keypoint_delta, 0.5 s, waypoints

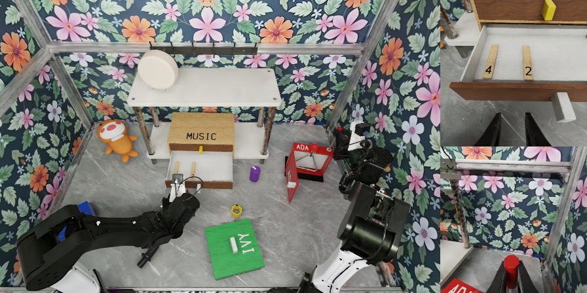R 413 628 596, -19 -4 98, 98 -5 19, 13. L -124 783 447, 2 47 88, 100 -1 -2, 28. Camera 883, 1 76 65, 100 -1 0

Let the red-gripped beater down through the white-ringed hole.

R499532500518498503493500498 L500500500505500500496500500
